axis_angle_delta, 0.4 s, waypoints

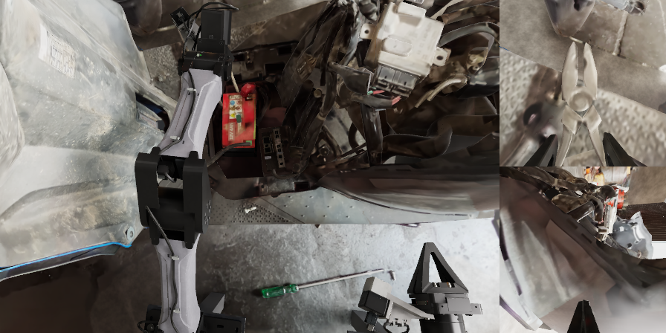R 221 -174 215, 97 10 -20, 21 -7 98, 0. L 612 272 19, 50 36 -79, 65 -76 6, 45. Camera 229 69 785, 17 8 -98, 11 -99 -6

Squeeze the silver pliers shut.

right position: 0.0 0.0 0.0; rotation: -0.49 0.85 -0.21 0.7
left position: 0.4 3.3 -0.2; rotation: 0.24 -0.07 -0.97 2.3; gripper: 4.1
